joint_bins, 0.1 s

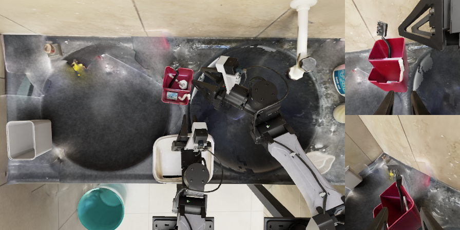R joints 25 126 84 22 -35 14, 502 147 153, 46 84 -28, 73 -54 -43, 46. L joints -6 80 23 35 -7 7, 383 176 125, 92 3 -38, -4 -98 -18, 25. Camera 436 214 873, -6 1 -100, 0 -100 -1

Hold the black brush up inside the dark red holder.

128 129 130 127 128 127 126 129 128 128 128 130 129 66
